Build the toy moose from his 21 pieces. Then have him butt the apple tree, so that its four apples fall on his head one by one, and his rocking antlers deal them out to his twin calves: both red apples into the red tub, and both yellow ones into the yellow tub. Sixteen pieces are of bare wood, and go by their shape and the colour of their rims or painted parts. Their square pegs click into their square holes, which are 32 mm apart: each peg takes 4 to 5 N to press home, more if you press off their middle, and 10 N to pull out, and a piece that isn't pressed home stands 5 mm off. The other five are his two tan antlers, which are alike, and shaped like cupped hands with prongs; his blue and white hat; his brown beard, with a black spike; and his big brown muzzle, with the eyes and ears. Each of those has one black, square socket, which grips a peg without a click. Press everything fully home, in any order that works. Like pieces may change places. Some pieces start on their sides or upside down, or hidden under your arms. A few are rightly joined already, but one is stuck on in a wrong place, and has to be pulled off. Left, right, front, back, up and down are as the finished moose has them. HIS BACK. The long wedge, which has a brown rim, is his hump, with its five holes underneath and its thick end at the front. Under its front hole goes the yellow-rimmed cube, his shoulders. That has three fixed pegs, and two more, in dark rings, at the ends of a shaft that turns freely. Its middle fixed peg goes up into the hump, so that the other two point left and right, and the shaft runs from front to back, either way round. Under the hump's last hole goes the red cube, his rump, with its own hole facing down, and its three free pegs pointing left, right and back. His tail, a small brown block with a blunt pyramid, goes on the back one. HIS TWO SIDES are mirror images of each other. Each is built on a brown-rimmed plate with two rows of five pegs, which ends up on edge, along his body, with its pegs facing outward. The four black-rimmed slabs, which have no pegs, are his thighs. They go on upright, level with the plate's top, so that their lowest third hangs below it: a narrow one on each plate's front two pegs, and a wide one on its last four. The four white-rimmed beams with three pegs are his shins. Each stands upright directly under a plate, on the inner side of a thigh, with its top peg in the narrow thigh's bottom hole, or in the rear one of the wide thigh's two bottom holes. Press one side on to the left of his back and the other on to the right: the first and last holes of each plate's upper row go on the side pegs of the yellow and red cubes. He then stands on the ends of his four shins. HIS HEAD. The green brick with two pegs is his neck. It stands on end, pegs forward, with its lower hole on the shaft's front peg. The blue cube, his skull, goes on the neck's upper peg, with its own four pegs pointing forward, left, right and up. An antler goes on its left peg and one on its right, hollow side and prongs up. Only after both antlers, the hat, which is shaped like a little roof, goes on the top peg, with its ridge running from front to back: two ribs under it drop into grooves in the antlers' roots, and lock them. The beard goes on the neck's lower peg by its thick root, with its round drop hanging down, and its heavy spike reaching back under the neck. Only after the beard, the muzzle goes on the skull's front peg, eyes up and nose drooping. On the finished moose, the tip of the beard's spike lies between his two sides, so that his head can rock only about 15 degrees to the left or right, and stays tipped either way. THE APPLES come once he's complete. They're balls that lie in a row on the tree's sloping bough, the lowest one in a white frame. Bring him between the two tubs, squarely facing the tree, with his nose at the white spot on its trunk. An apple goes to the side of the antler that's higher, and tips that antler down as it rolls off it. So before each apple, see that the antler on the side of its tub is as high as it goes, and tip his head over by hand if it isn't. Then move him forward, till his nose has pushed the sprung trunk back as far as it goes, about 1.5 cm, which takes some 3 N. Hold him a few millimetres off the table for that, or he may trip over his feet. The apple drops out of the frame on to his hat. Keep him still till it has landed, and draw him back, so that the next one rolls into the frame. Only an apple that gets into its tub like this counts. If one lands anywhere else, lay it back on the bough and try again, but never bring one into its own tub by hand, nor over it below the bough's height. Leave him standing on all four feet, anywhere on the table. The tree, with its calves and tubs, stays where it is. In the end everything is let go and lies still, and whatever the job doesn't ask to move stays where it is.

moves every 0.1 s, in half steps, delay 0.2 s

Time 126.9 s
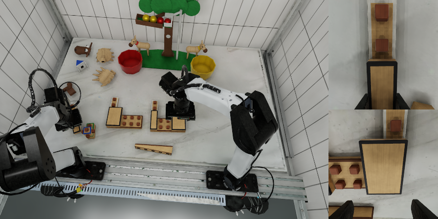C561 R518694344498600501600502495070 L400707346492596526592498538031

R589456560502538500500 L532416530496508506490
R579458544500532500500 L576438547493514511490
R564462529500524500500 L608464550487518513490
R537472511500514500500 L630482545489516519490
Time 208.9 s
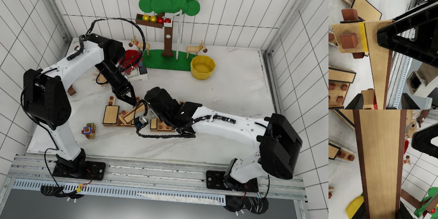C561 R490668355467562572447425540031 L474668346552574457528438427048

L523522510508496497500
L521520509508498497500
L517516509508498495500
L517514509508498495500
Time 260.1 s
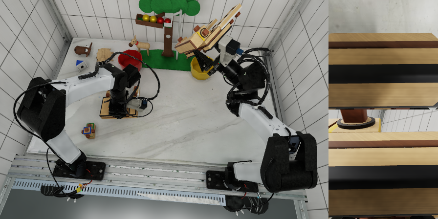C561 R529614375424468557565476572063 L452690354493600501499501400063

L531336482517528427490
R478514500504496496490 L528332476525532428490
R454530497505490492490 L528330470531532430490
R417556490511482485490 L527328460539534431490
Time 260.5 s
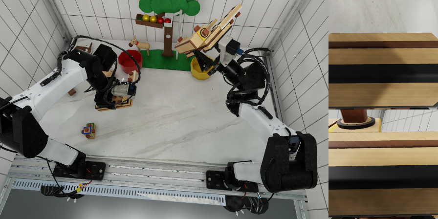C561 R529614375424468557565475572063 L452669352524597506493508401063

R393580486513478481490 L527328454543536435490
R380600473516476477490 L530328448550538438490
R377608461520476476490 L532326446556538440490
R390604452522478478490 L545334453560538443490
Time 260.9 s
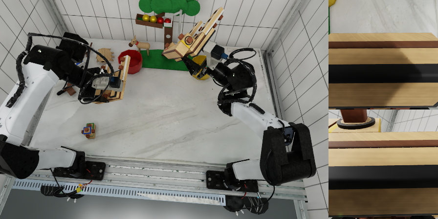C561 R513622372416471545553467578063 L452648347550585518487528405063

R404596449523480480490 L553340462562538447490
R433574455521486486490 L574380503551532458490
R451556461517488489490 L588416546540524467490
R474538476514494493490 L589446564528516474490
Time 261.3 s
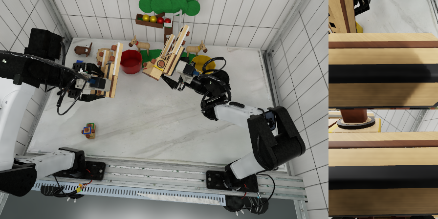C561 R496635365408477531539455581063 L456630342567568528484551415063

R489530485508498495490 L579460568520508478490
R495528490 L559468560519500483490
R495532492 L544470549517498485490
R495534492 L535474544515498487490
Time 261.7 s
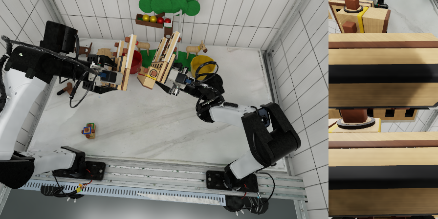C561 R493635363407476528537449578063 L468631351572564525480554418063

R495534492496498496490 L533478542515500487490
R496534494494498496490 L528474530515500487490
R496536494494498496490 L522466520515502487490
R495536492494498496490 L517458513517502487490
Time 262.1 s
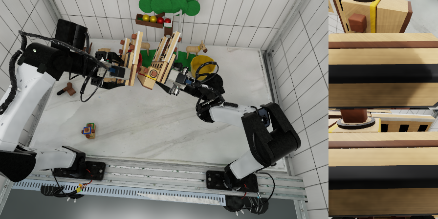C561 R493635362407476528537448577063 L470634355572565525482553417063

R496534494494498496490 L517456511517504487490
R496536494494498496490 L515456511517504487490
R495534492494498496490 L515456511517504487490
R496534494494498496490 L517456511517504487490
R496534494494498496490 L515454509517504487490
R496534494494498496490 L515454509517504487490
R496534494494498496490 L515454509517504487490
R496534494494498496490 L515454509517504487490
R496530494496498496490 L515454509517504487490
